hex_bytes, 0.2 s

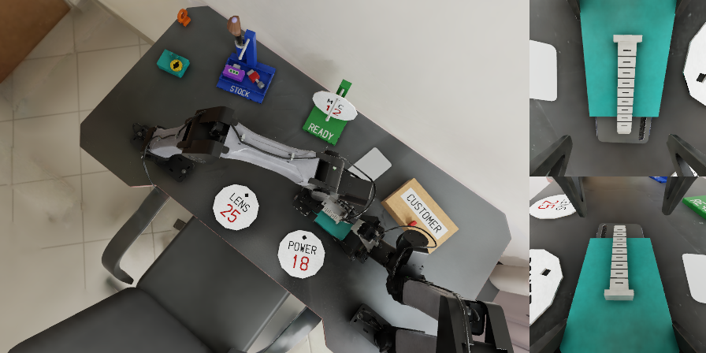R 229 934 37, -68 45 58, 64 0 76, 82. L 142 885 118, 8 99 -6, -64 0 -77, 91. Camera 952, 0 98 19, 100 0 0

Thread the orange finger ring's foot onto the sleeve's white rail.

8008008008008008004A07B67D97BA87B88B76C000
